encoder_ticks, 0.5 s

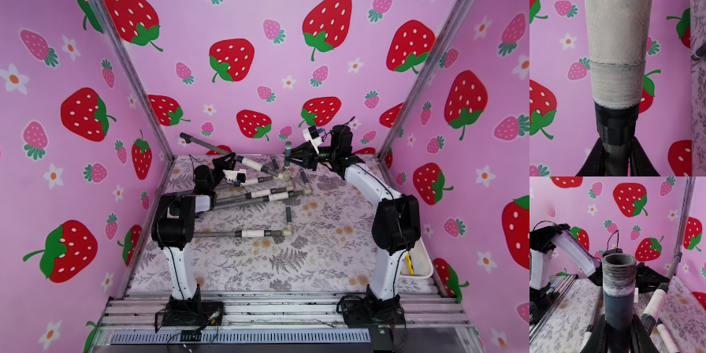R joints 14 112 96 4 -80 -6, 429 -35 329, -5 100 -1, 100 4 -9, 21. L joints -4 117 64 59 28 85, 552 190 207, 85 -53 6, 3 -7 -100, 22. Camera -133 45 894, 64 1 -77, -1 -100 -2
2205,3327,3145,2097,1142,1979,21,2004,3376,2773,2720,2371,3019,22

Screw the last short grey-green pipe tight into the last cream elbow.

2202,3326,3111,2123,1139,1982,0,2004,3376,2773,2720,2371,3019,0
